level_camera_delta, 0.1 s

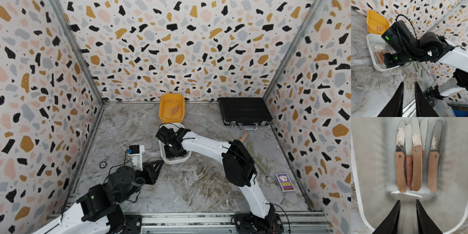R 2 813 436, -5 96 27, 98 -2 22, 31. L -59 624 293, 62 32 72, 68 -68 -29, 22. Camera 871, 1 76 65, 100 -1 0

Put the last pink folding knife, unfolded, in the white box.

R551436515515510510518 L532512539500499499499
